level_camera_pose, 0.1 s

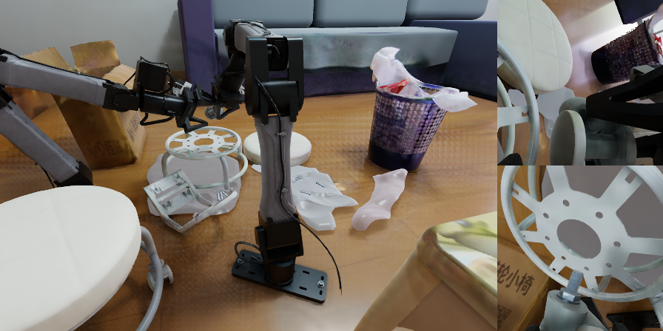R -94 245 761, -43 85 29, 29 44 -85, 48. L -120 248 748, 83 32 47, 48 -84 -27, 87. Camera 488, 0 50 86, 100 0 0
R477561440457585529529544415048 L470562437583532547548416473087

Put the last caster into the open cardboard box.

R475561439456585528531544416025 L470560437583529548546416472087
